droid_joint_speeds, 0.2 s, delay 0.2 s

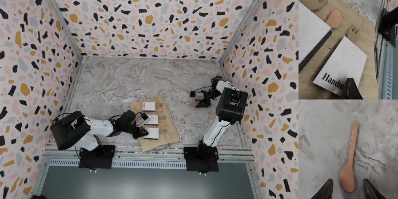R joints -15 110 70 -56 -24 -101, 325 -318 29, 3 42 -91, 100 -8 0, 49. L joints -53 79 15 20 31 -17, 104 19 40, -4 -80 -59, -75 -37 55, 0. Camera -190 14 960, 50 -1 -87, 2 -100 2

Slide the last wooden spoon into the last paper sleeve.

[0.01, -0.01, -0.01, 0.01, 0.00, 0.01, 0.46, 0.02, -0.01, 0.00, -0.01, 0.02, 0.02, 1.00]
